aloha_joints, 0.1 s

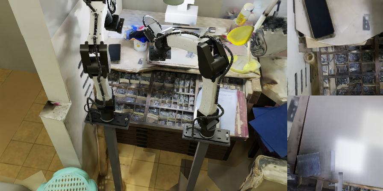R joints 50 97 79 -47 19 33, 305 40 154, 52 9 -85, 20 -98 1, 5. L joints 12 77 98 -84 6 12, 276 269 307, 48 -1 -88, -3 -100 0, 94. Camera -726 -84 1020, 66 13 -74, 19 -98 0
[0.209, 1.339, 1.714, -1.460, 0.109, 0.204, 1.00, 0.865, 1.689, 1.387, -0.818, 0.340, 0.584, 0.05]

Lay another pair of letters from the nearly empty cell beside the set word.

[0.209, 1.339, 1.714, -1.460, 0.109, 0.204, 1.00, 0.861, 1.679, 1.373, -0.772, 0.377, 0.580, 0.02]
